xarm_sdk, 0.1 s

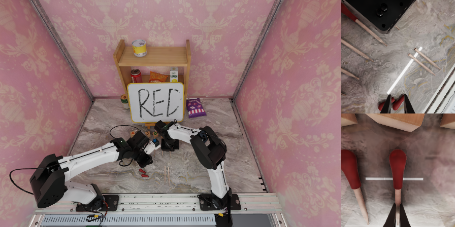R 281 -60 14, 3 -1 -100, -1 -100 1, 5. L 184 49 87, 7 -42 -91, -77 -60 22, 18. Camera -122 -64 874, 63 0 -78, -1 -100 -1
right.set_servo_cartesian([281.1, -59.5, 14.0, 179.4, -1.7, -0.5])
right.set_gripper_position(46)
left.set_servo_cartesian([183.7, 49.5, 86.9, 166.4, -21.4, -47.1])
left.set_gripper_position(166)

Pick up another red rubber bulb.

right.set_servo_cartesian([281.1, -59.5, 14.0, 179.4, -1.7, -0.4])
right.set_gripper_position(0)
left.set_servo_cartesian([172.4, 61.7, 72.4, 174.2, -15.6, -61.2])
left.set_gripper_position(159)
